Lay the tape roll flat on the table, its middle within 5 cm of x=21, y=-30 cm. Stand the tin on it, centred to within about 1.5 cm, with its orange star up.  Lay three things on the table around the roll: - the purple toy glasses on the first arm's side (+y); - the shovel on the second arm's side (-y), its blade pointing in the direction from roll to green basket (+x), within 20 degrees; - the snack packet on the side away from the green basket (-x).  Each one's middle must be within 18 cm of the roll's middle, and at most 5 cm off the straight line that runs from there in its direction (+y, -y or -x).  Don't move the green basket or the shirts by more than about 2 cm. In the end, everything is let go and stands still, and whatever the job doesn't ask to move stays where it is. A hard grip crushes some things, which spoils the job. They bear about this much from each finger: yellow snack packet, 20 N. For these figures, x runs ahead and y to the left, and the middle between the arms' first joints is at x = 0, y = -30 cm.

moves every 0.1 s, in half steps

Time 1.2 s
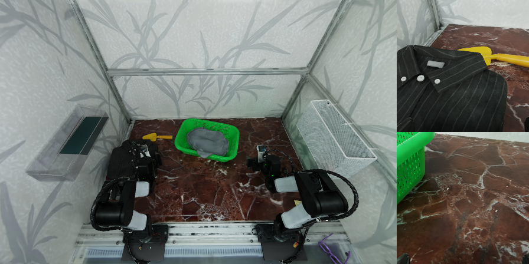C550 R580706379492545589599496511092 L425696376468534588594504533092

R488486476497494500500 L507494513492492497460
R477472454494490498500 L514488528485484493460
R466462433491484498500 L515480542480476490467
R459464425490480497500 L511478544480470487487
R459490415481480495500 L504498534475466486493
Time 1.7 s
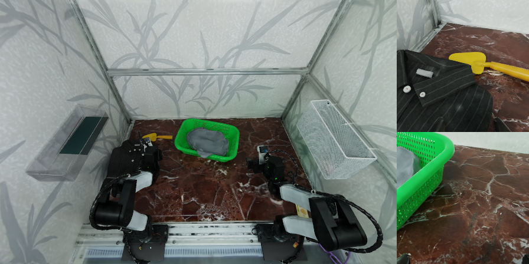C550 R575696371486544589598495517092 L429691384464542583592500540040

R458514407474478495500 L502518524469464484500
R459524403472478494500 L502520520469464484500
R462526402471478492500 L504514521471464482500
R462528402472476491500 L504510521473464482500
R464530403473476489500 L505510519475464480500
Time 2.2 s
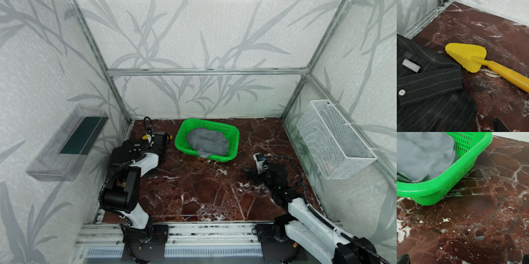C550 R566693354474551582594495532092 L433692393457559569583496556040

R465530402471478488500 L505512516478464480500
R466530403473478486500 L506512515478464480500
R471526407474480488500 L506512515480464480500
R477518412477482487500 L507510513480466480500
R478508414479482488500 L507510513482466478500
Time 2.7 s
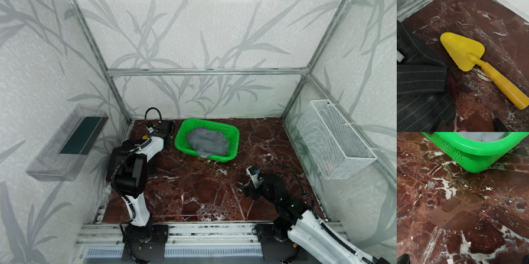C550 R557697335462562568585495552092 L436693401455571554570489571040

R477500419481484488500 L510510513482466478500
R477498419481484488500 L515512514484468475500
R480496421483484487500 L517514511484468475500
R483496424484486485500 L518514509485470473500
R484494427485488486500 L517512511487470475500
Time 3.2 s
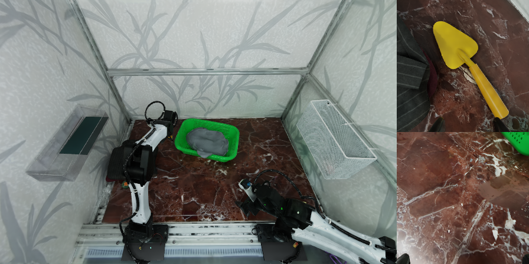C550 R548697316454572551571495570092 L439693409458579544553482583040

R482496428485488483500 L517514511488470473500
R484496432487488485500 L517514511488470473500
R482494435488488483500 L517518511491468473500
R479490436488488486500 L515520509491468473500
R476490433491486485500 L511524511492468474500
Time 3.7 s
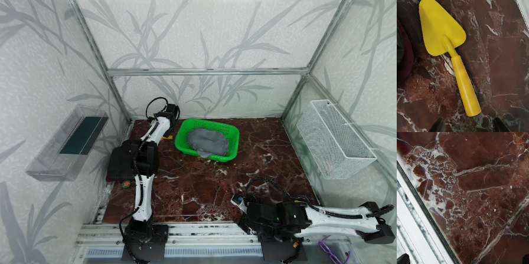C550 R542698301454581536557496582092 L443694416465585539536474590040

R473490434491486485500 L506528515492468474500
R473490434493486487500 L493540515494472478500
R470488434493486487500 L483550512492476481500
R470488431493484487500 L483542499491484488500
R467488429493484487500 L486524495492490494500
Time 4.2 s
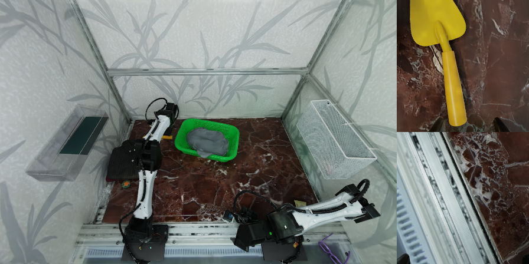C550 R535698283459588523540495592092 L443701422471589534517470594040

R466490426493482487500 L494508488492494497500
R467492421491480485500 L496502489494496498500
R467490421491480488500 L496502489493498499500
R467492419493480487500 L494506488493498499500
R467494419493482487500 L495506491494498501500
